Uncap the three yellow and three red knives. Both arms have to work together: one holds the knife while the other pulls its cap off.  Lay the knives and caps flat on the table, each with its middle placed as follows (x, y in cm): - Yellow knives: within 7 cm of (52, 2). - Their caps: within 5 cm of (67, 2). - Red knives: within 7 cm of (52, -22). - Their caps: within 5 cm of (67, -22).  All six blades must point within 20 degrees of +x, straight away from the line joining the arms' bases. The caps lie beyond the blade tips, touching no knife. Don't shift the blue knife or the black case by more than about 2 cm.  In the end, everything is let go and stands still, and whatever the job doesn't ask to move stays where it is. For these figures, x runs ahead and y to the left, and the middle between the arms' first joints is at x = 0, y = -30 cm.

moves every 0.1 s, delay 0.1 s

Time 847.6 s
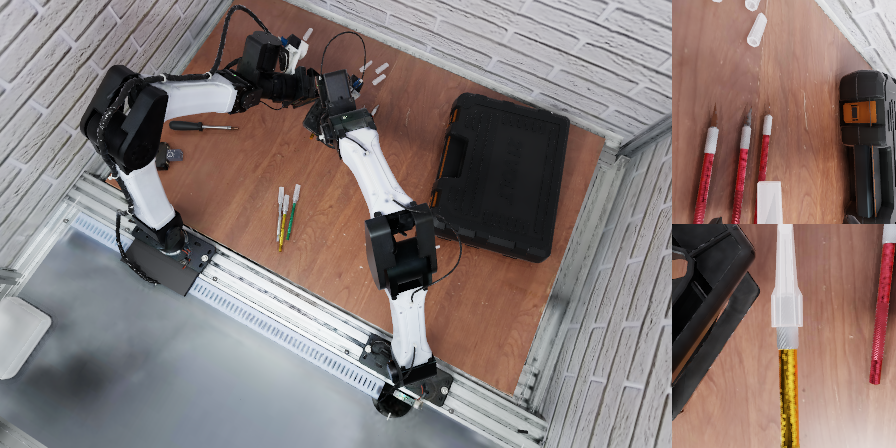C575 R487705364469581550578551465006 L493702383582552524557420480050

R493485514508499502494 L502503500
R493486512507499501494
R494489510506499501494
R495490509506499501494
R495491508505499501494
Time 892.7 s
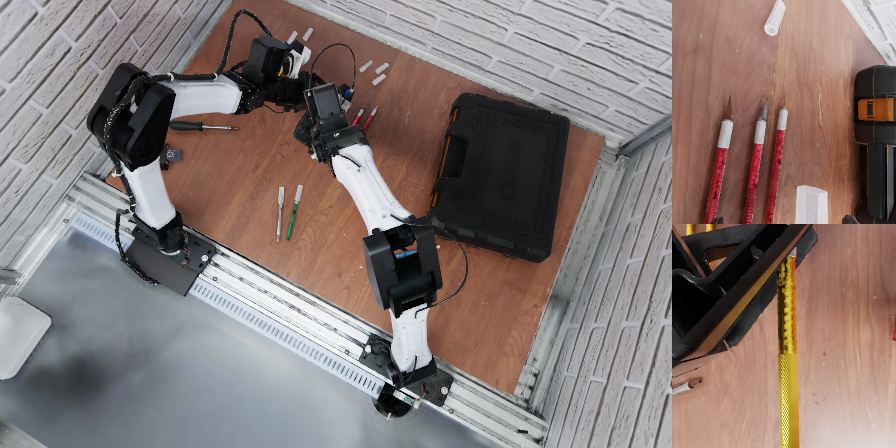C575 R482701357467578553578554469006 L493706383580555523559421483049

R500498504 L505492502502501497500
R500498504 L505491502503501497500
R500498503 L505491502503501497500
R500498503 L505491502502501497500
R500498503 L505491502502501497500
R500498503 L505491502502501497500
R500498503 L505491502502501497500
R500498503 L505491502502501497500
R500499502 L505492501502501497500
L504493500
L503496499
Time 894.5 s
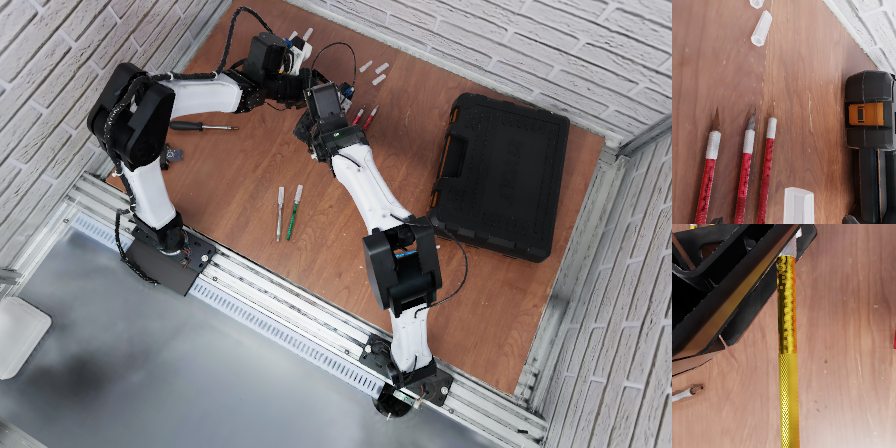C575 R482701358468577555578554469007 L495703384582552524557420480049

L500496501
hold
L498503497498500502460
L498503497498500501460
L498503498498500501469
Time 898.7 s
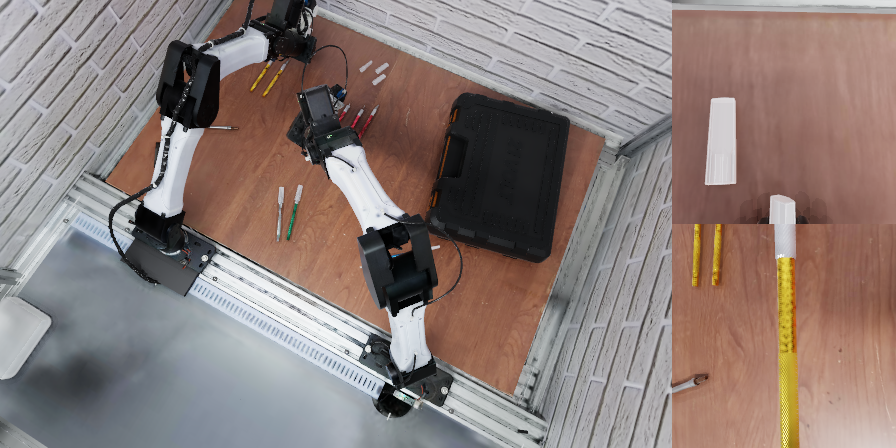C575 R479702357466577553578555471006 L480726436534576556588495453010

R509494501 L493503513505496502491
R508494501 L492503511504496503517
R508494501 L491503509503496503517
R508494501 L491503508502496503514
R508494501 L490504507502496503500
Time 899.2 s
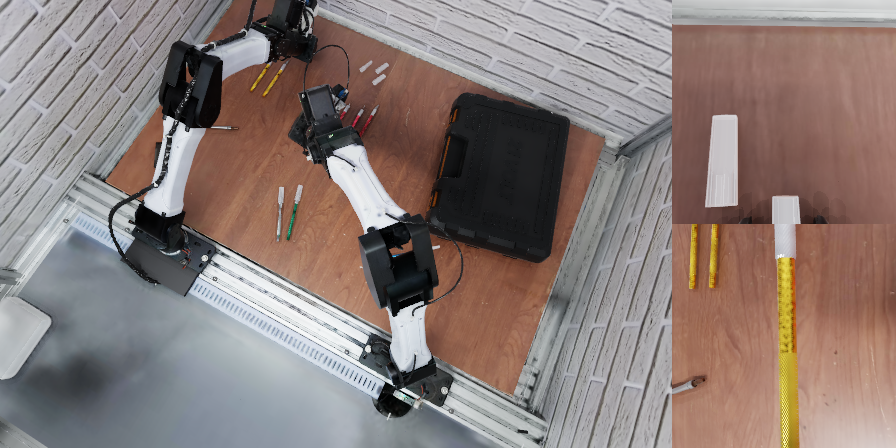C575 R479702357466578553578555470006 L480727438534574558588496453025

R508494501 L490503507502496503500
R508494501 L490503507502496503500
R508494501 L490503507502496503500
R508494501 L490503507502496503500
R506494501 L490502507502496503500
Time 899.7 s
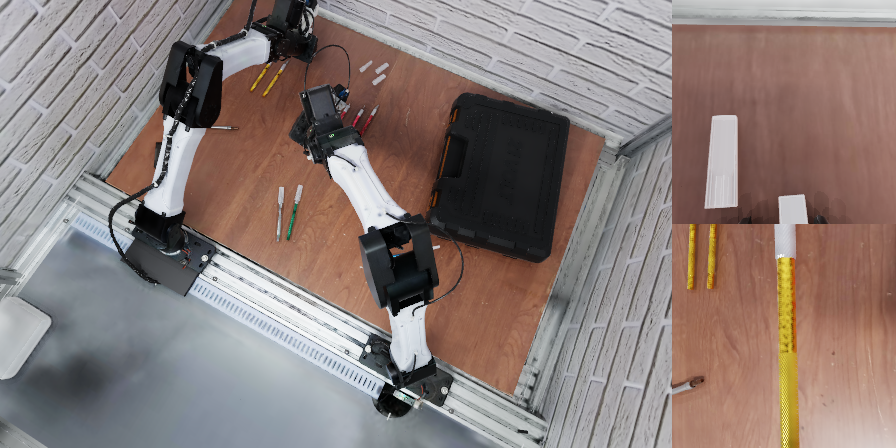C575 R480703358466578553578554470006 L480727438534574558588496453025

R504494501 L490502506502496503500
R502494500 L489488500502497503500
R501494500 L488474495501497502500
R501495500 L485453478498498499500
R501495500 L483432462496498495500
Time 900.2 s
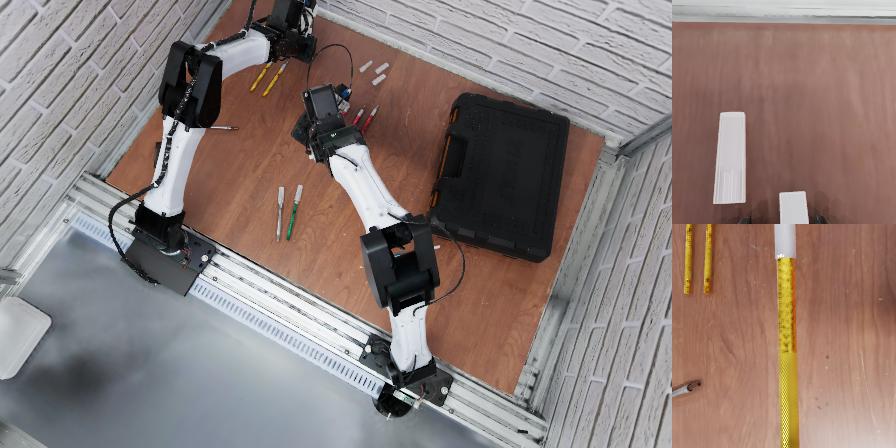C575 R481702358467578553578554469006 L479726437532575558589497454025

R500494500 L486424445491498487500
R500494500 L491427435487498479500
R500494500 L495449425481499475521
R500494500 L496470420477500473521
R500494500 L499480418474500472511
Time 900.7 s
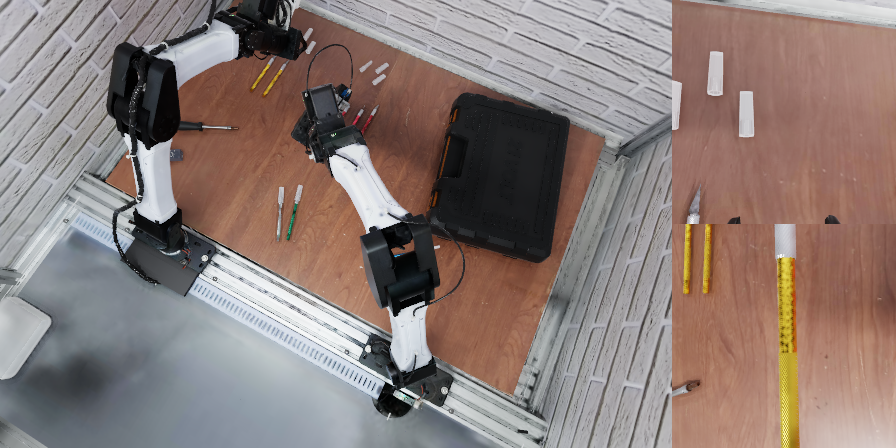C575 R481702358467578553579554469007 L474702415545575548586476456040

R500495500 L501479418474500471500
R500496500 L503471420476500470500
R500497500 L504465422477500469500
R500497500 L507467431480500470500
R500498500 L510472439481501473500
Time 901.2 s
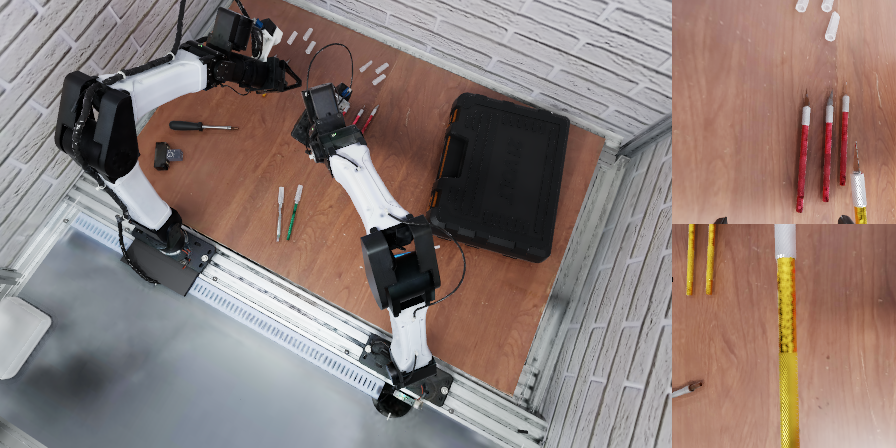C575 R481702358467578554578554469007 L473697384569569524573438470046

R500498500 L518486460486501480500
R500498500 L525496477491501486500
R500498500 L531504491496500491500
R500498500 L533512497498500494500
L530518501498499497500
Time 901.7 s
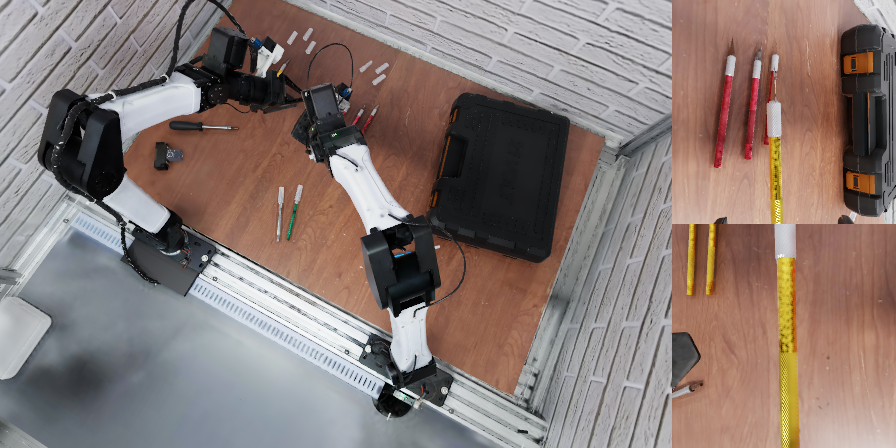C575 R481701358467578554578554470007 L479694372581556515558422479046

L528519504
L523513506
L520507507502497499500
L514499509503497498500
L510495508504498498500
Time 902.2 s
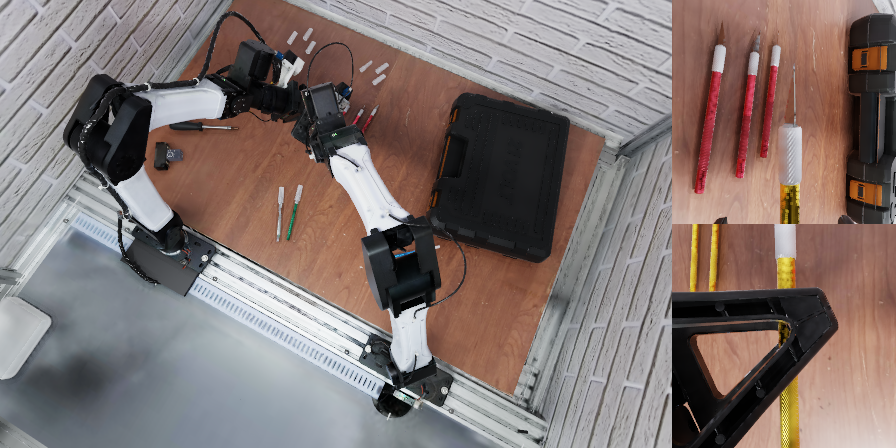C575 R481701358467577554578554470007 L488703372581557512558420482046

L506494506503498499500
L504495504503498499500
L503496503
L503497501
L502498501
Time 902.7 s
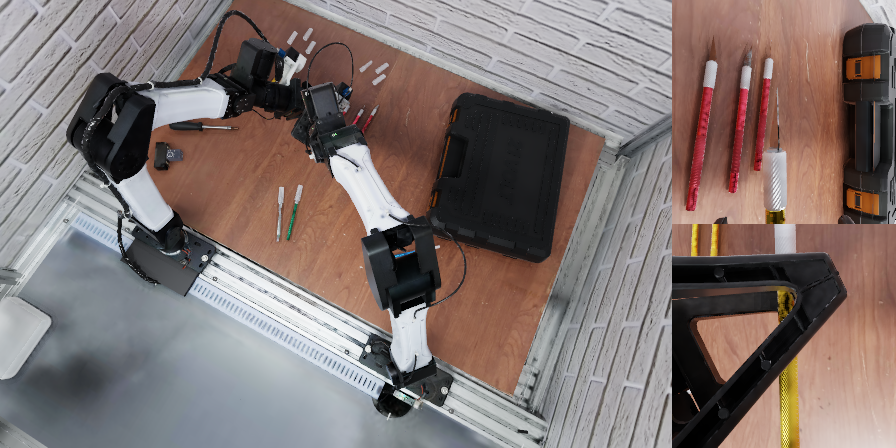C575 R481701358468577554578554470007 L490702373582555514557420481046

L502498500
L502499500
L502499500
L502499500
L502499500
L502499500
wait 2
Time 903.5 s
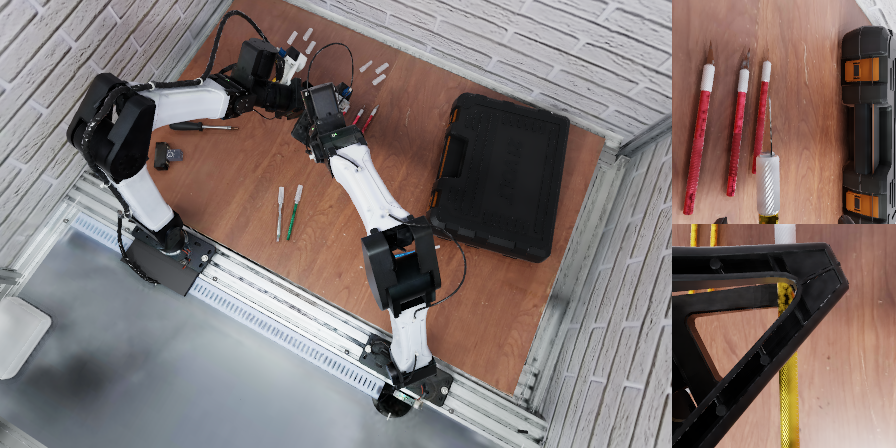C575 R481701358468578554578554470007 L490701374582555515557420481046

hold
hold
hold
hold
L499500498
L498501498499501500460
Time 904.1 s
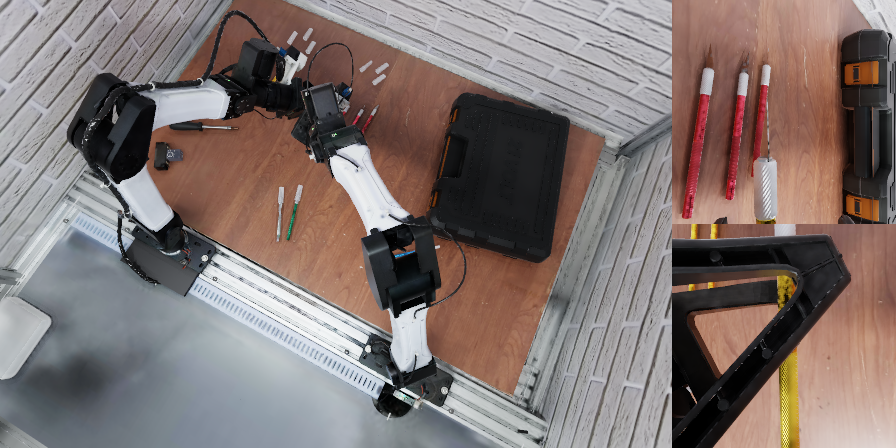C575 R481701358468577554578554470007 L490701374582555516557420481046

L497502498499501500460
L497502498499501500474
R499502499 L499500497499501499494
R498502499 L499500497499501499495
R498502499 L499500497499501499495
R499502499 L499500497
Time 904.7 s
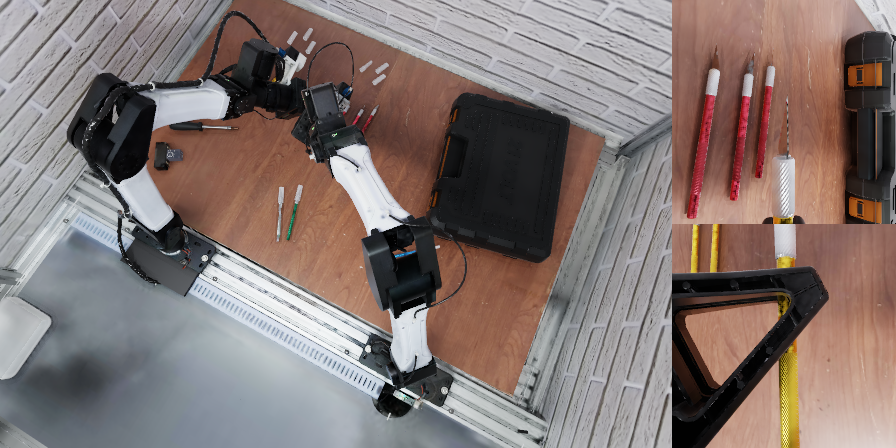C575 R482700358468577555579554470007 L490702374582555516558421481006

L499500497
R499502500500499501522 L499500497
R499501500500499501522 L499499497
R499500500500499501517 L499498498
L500497500
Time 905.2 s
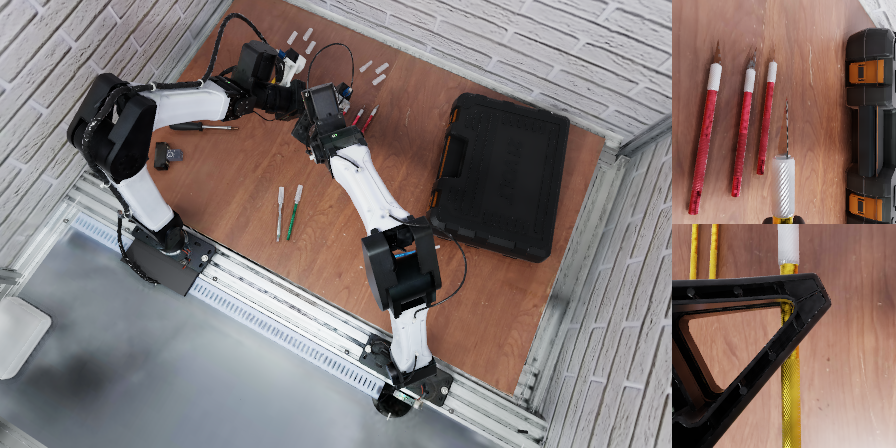C575 R482701358468577555578554470027 L490703373582556516558420482006

L500496500
L500496500
L500496501
L500497501
R502495496 L499497500
R505489492 L500496501
R512480484500500499500 L500496500
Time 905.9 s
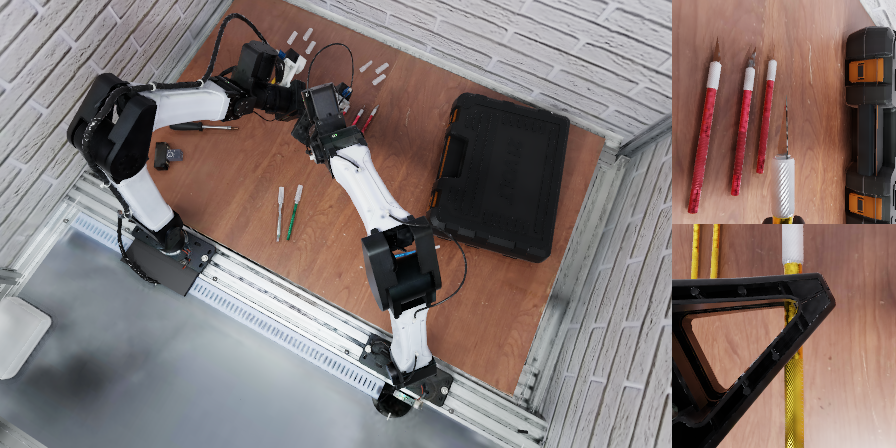C575 R481701357467577554578554470027 L490703373582555515557420482006

R517471478 L500497501
R530476470499501493500 L496498505502501503495
R541484465499501488500 L492499509503502506495
R554500460497501481500 L482503521507503514495
R565511457496501475500 L474505533511504522495
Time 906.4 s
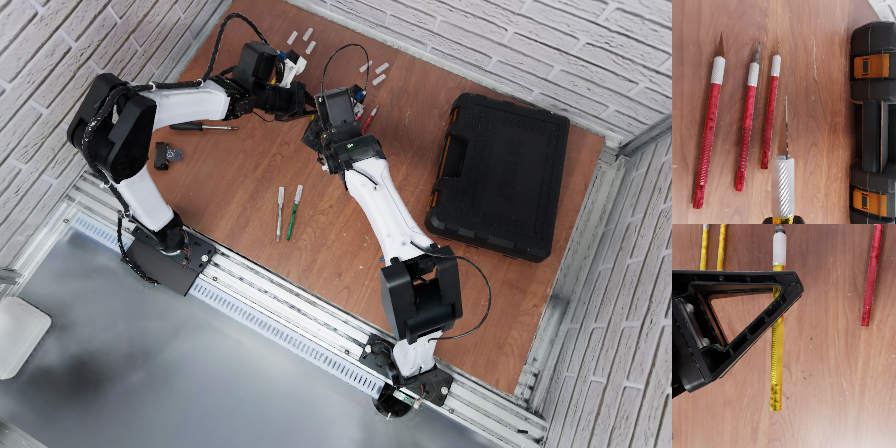C575 R490691348470577556581552471027 L489703373581557514559422480006

R571515457496501472500 L464512544514504529495
R573515457497501470500 L458523543513505535495
R573512458497501469500 L453530539512505538495
R573510458498500469500 L450531537511505540495
R565508464498500472500 L448529537511506540495
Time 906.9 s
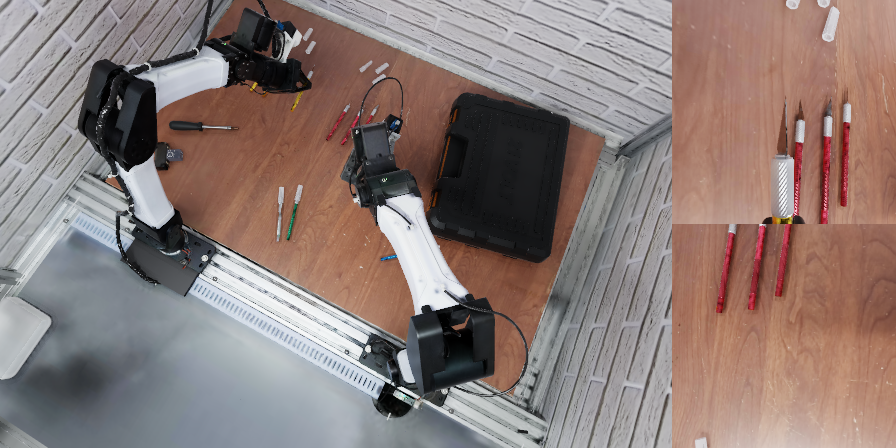C575 R516694331496584554592525469027 L480704390562575524577447465006

R558508468498500475500 L448526540512506540495
R538505481498500482500 L451527537511505537495
R523504490498500487500 L454529534510505534495
R511502498499500492500 L465533524506503526495
R507502498499500495500 L474534518504502519495
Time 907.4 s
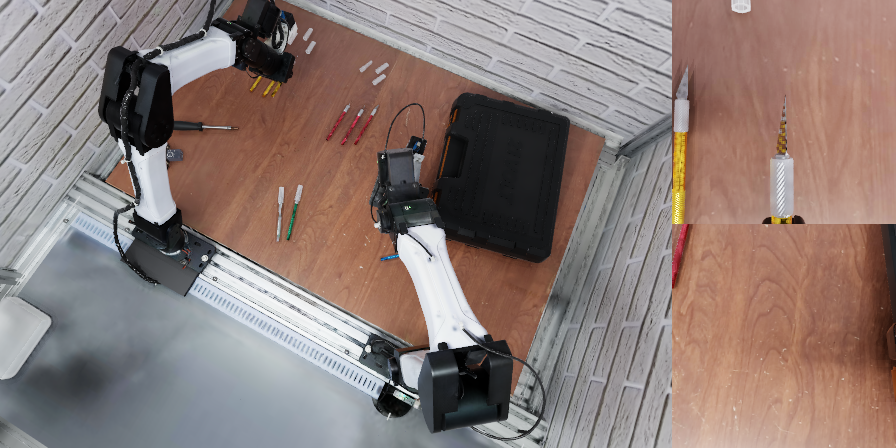C575 R532696321514583553595503470027 L467713404532589534588486454006

R506503498499501496500 L483533513502501512495
R505502499499501497500 L489531512502500508495
R505501499499502498500 L492530510502500506495
R504501499 L492530508501499505495
R504501499 L492525506500499504495
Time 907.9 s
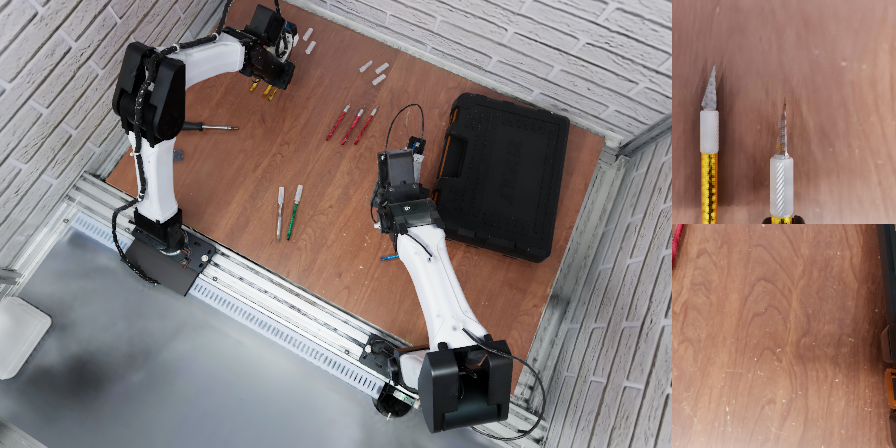C575 R532696321515583553596501471027 L464723407523591536588496452006

R504501499 L492519505500499504495
R504501499 L492513504500499503494
R504501499 L491510503500499504494
R504501499 L491510502500499504517
R503501499 L490510501499499504517
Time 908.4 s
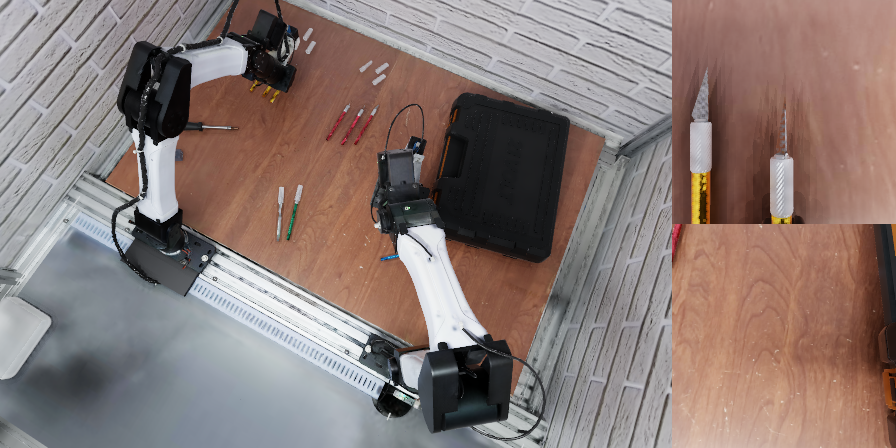C575 R533696321516583553595501470027 L465726408524590537588496452007

R502502499 L490510501499499504513
R501502499 L490510501499499504500
R501502499 L490510501499499504500
R501502499 L490510500498499504500
R501502499 L490510500498499504500
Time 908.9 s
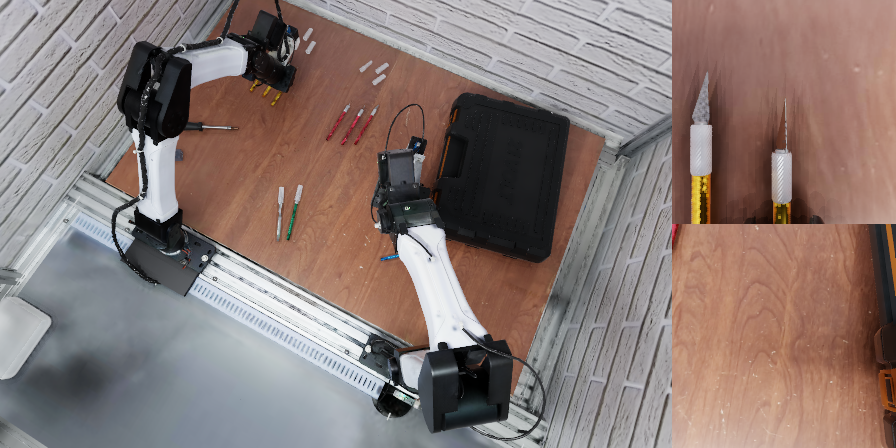C575 R533696321517583553595500470027 L465726409524590537588497452022

R501502499 L490510500498499504500
L489500498498499504500
L487491495498499504500
L483470489499499504500
L480449485500499504500
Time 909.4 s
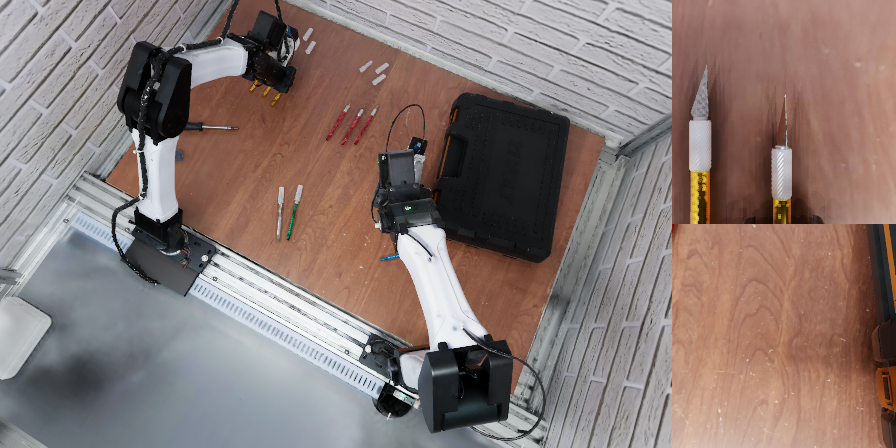C575 R534696320517583553595500470027 L464726408523590536588497452022

L468435486504499501500
L457434489507499500500
L439448491509499499500
L431460493510499498500
L434467495511501496500
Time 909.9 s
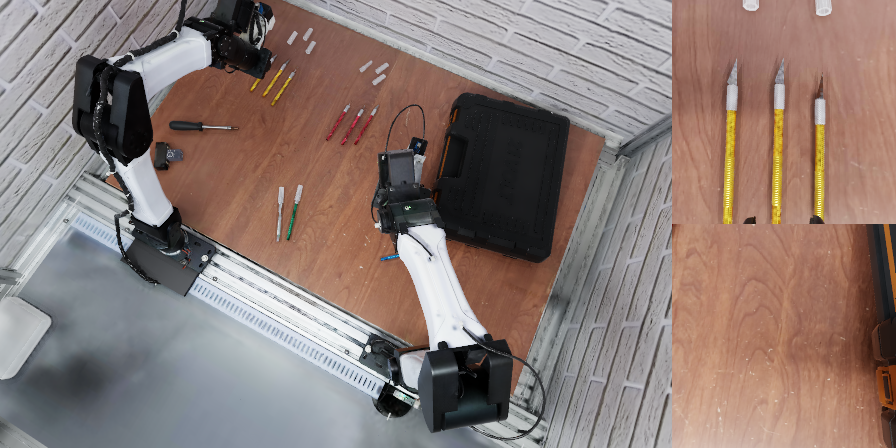C575 R534696320517583552595500469027 L450703404524586545589499455022

L442465500513503495500
L464470503512504495500
L481478503509505497500
L495488502506505498500
L500495500503504499500
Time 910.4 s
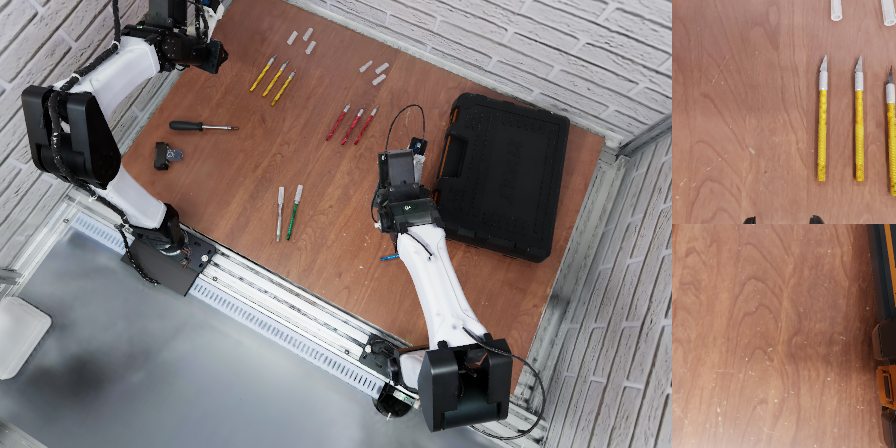C575 R534697320517584552595500469027 L430694404528578555590499456022

L501496499502503500500
L499494500
L499493501
L498493501
L498494501
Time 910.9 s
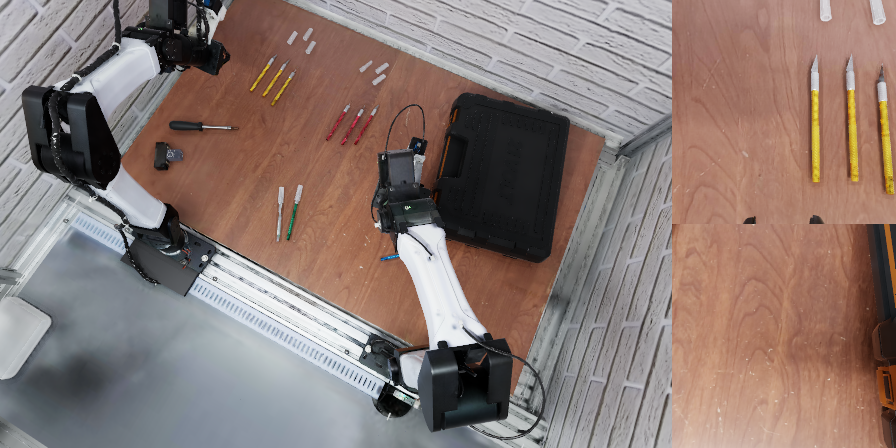C575 R534696320517584552595500469027 L431694404530578555589499454022

L498493501
L498494501
L498494501
L498493501
L498494501
L498494501
L498494501
L498494501
L498494501
L498494501
L498494501
L498495501
L498496501
L499498501
hold
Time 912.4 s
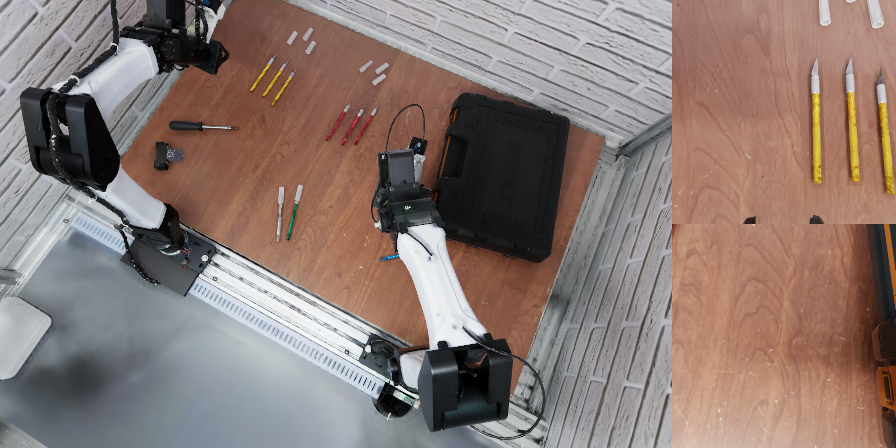C575 R534696320517583552595500469027 L431693404530577556588500453022

hold
hold
hold
hold
hold
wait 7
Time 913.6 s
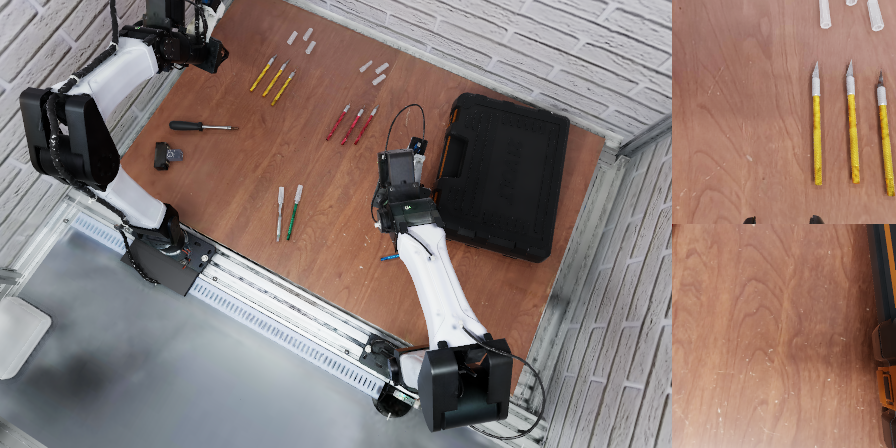C575 R534696320517583552595500469027 L431692404530577556588500453022

done
